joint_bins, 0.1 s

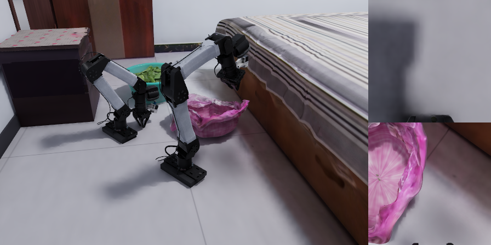R joints -13 76 98 -84 -7 -11, 272 -272 324, 48 1 -88, 0 -100 -1, 23. L joints -15 62 22 -51 0 -16, 115 198 13, -1 0 -100, 1 -100 0, 24. Camera -697 -878 797, 63 59 -50, 68 -73 0

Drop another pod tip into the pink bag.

128 128 128 128 128 128 64 128 128 128 128 128 128 49
